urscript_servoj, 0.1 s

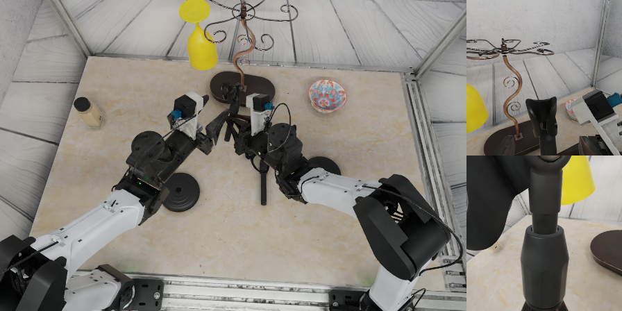R joints 39 113 59 45 -7 20, 420 58 171, 70 70 -15, 62 -70 -36, 16. L joints -26 80 37 45 9 -1, 379 95 282, 82 -57 5, -57 -82 0, 52. Camera 15 41 829, 42 1 -91, 5 -100 1
servoj([0.6867, 1.9790, 1.0330, 0.7893, -0.1154, 0.3558]) # right
rq_move(213) # right
servoj([-0.4479, 1.3960, 0.6467, 0.7936, 0.1563, -0.0158]) # left
rq_move(118) # left

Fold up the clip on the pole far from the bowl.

servoj([0.6845, 1.9739, 1.0326, 0.8587, -0.1168, 0.3461]) # right
rq_move(255) # right
servoj([-0.4588, 1.4951, 0.6900, 0.8369, 0.1432, -0.0477]) # left
rq_move(119) # left
